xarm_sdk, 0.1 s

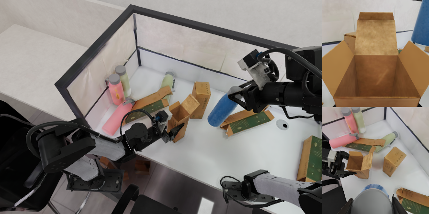R 200 -167 392, 50 55 -66, 70 -71 -6, 43. L 224 -5 167, 63 -78 -2, -78 -63 0, 62. Camera -156 34 845, 54 3 -84, 7 -100 0
right.set_servo_cartesian([200.4, -166.9, 392.2, -175.2, -48.2, 41.1])
right.set_gripper_position(400)
left.set_servo_cartesian([224.1, -5.1, 166.7, 177.5, -88.9, -48.7])
left.set_gripper_position(572)

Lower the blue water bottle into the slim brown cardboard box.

right.set_servo_cartesian([186.8, -124.1, 443.3, -168.5, -53.5, 42.1])
right.set_gripper_position(304)
left.set_servo_cartesian([224.2, -5.2, 166.8, 177.5, -89.0, -48.8])
left.set_gripper_position(549)
